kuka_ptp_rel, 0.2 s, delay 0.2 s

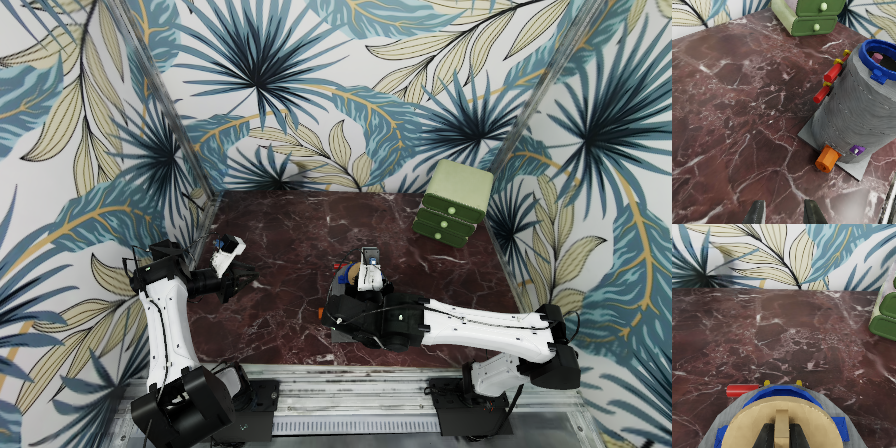R joints 78 88 82 -56 64 60, 219 -14 289, 91 1 -42, 1 -100 0, 7. L joints 28 67 63 -77 60 69, 239 265 253, 45 -74 -50, -78 -60 19, 20. Camera -99 68 890, 61 -2 -79, -1 -100 2

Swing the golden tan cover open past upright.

R: PTP_REL {A1 0.86, A2 0.30, A3 0.83, A4 -2.21, A5 0.34, A6 1.92}
R: GRIP(5.3)
L: GRIP(20.9)
